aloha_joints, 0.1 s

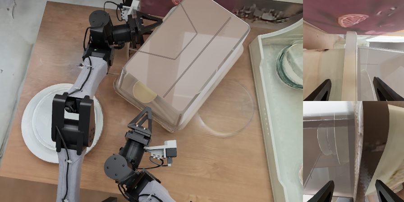R joints 60 116 54 52 73 100, 347 58 134, 97 -23 -7, -7 2 -100, 71. L joints 0 155 123 31 70 -89, 629 69 127, 33 -94 -3, 4 -1 100, 69. Camera 193 26 896, 25 4 -97, 14 -99 0
[0.001, 2.713, 2.140, 0.534, 1.221, -1.558, 0.75, 1.052, 2.018, 0.935, 0.903, 1.271, 1.754, 0.77]

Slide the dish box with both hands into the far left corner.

[-0.009, 2.715, 2.121, 0.563, 1.175, -1.547, 0.32, 1.029, 2.034, 0.929, 0.915, 1.215, 1.734, 0.34]
